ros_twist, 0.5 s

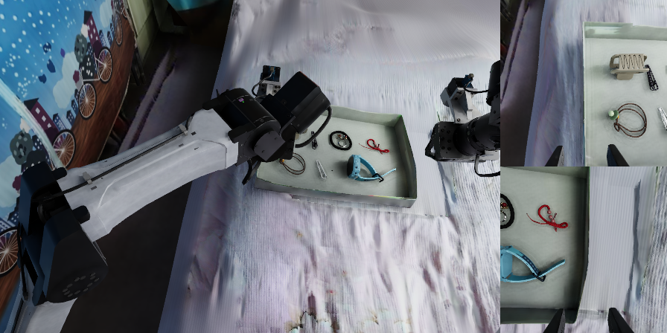R 450 -361 138, 38 9 -92, 10 -99 -6, 36. L 431 -17 168, 65 7 -75, 2 -100 -8, 35. Camera 18 -39 698, 54 6 -84, 11 -99 0

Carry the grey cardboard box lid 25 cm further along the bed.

right_twist: {linear: {x: -0.001, y: 0.000, z: 0.000}, angular: {x: 0.00, y: 0.00, z: 0.00}}
right_gripper: {position: 0.036}
left_twist: {linear: {x: 0.001, y: 0.000, z: 0.000}, angular: {x: 0.00, y: 0.00, z: 0.00}}
left_gripper: {position: 0.036}
